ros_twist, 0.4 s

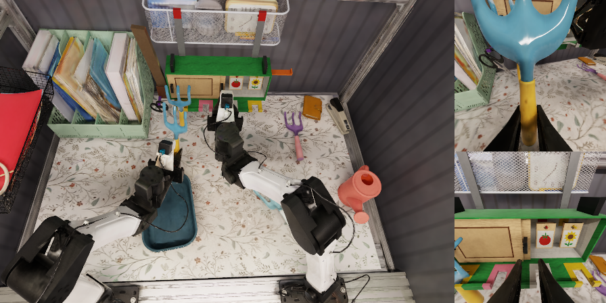R 529 -49 249, 100 -3 1, -3 -100 -1, 23. L 406 105 152, 93 -28 -25, -29 -96 -1, 23. Camera 12 -1 908, 46 -7 -89, -4 -100 5

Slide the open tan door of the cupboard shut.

right_twist: {linear: {x: -0.001, y: -0.001, z: 0.000}, angular: {x: 0.00, y: 0.00, z: 0.00}}
right_gripper: {position: 0.022}
left_twist: {linear: {x: 0.001, y: -0.002, z: -0.001}, angular: {x: 0.00, y: 0.01, z: -0.01}}
left_gripper: {position: 0.000}
